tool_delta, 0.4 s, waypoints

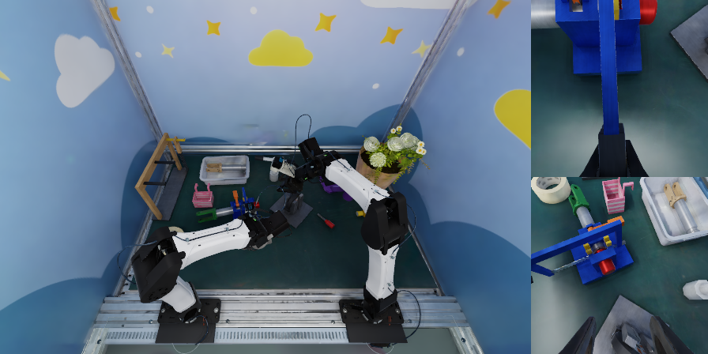R 63 677 543, -69 72 14, 19 -1 98, 47. L -40 765 369, -12 87 48, 97 -1 24, 16. Camera 870, 0 76 65, 100 0 0

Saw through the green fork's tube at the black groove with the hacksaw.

R499499500500500500499 L509500497501505499484
